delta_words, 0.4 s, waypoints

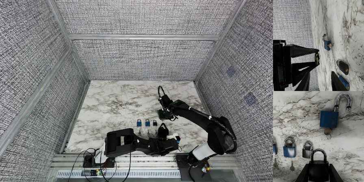R 199 796 399, -13 97 21, 99 11 8, 33. L 192 789 323, 23 30 93, -9 95 -29, 37. Camera 887, 0 77 64, 100 -1 0

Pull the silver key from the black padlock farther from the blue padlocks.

R right 11 down 8 away 2 tipnear 4 cw 16 tipright 6 close 33 L right 4 down 4 away 14 tipaway 2 ccw 2 open 1
